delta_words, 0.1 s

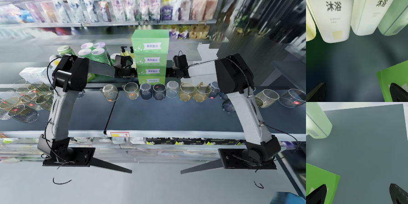R 127 529 670, -26 61 75, 97 19 18, 91. L -163 529 680, 33 61 72, 94 -19 -27, 90. Camera 545, -2 81 59, 100 3 0

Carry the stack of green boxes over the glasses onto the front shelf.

R left 39 up 56 near 21 tipaway 2 ccw 3 tipleft 2 open 1 L right 40 up 56 near 22 tipaway 2 cw 3 tipright 2 open 2
